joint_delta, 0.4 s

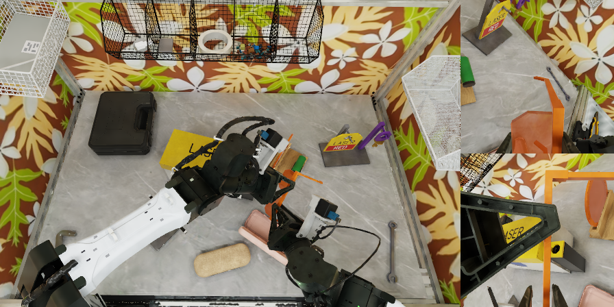R joints 59 49 33 -11 39 59, 236 -117 226, 90 28 -34, 0 -78 -63, 19. L joints -48 104 86 -14 27 -24, 296 -133 249, 17 -87 -47, -69 -45 57, 38. Camera 66 -2 834, 46 -1 -89, 1 -100 1

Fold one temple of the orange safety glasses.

R500387490338417534491 L500500500500500500493
